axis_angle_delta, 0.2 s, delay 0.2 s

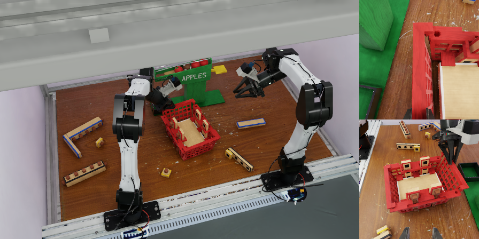R 272 -173 252, 8 86 -50, 100 -9 0, 24. L 396 56 122, 9 -68 -73, -98 -19 6, 13. Camera -598 311 1164, 65 -19 -74, -27 -96 1

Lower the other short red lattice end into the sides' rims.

right position: 0.0 0.0 0.0; rotation: -0.14 0.53 0.83 0.1; gripper: 2.5
left position: -1.1 -0.3 0.8; rotation: -0.18 -0.97 -0.13 4.7; gripper: 0.0
